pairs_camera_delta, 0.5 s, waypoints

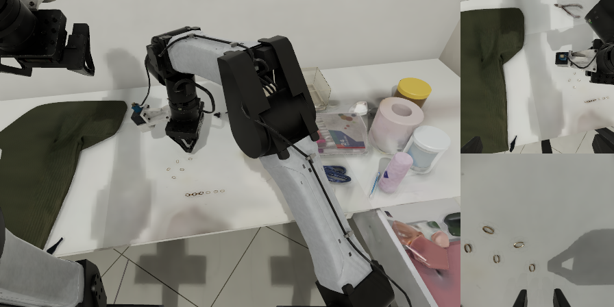R -95 -21 726, 0 67 75, 12 -74 66, 23. L -258 -127 468, 2 25 97, 100 1 -2, 94. Camera 560, -1 -68 -73

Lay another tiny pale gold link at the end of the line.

R: position x=+0 y=+26 z=+20 rotation rx=-1.6 ry=+2.8 rz=+1.3 grip=+1 | L: position x=+0 y=+0 z=+0 grip=+1
